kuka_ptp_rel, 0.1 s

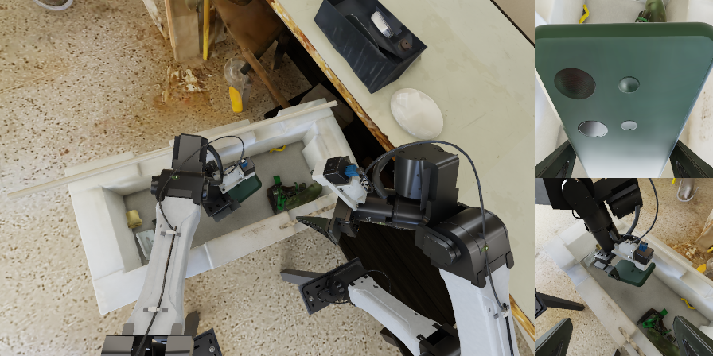R joints 2 63 86 -72 -34 -30, 240 -129 534, 51 58 -64, 72 -69 -5, 92. L joints -25 110 92 -58 28 52, 342 -16 324, -1 -51 -86, -98 -14 10, 82. Camera 203 69 993, 20 -28 -94, -38 -91 19

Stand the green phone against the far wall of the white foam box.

R: PTP_REL {A1 0.63, A2 -0.79, A3 -0.85, A4 0.58, A5 -1.94, A6 -1.23}
L: PTP_REL {A1 -0.19, A2 -2.78, A3 -3.38, A4 2.23, A5 2.44, A6 -0.21}
L: GRIP(69.6)
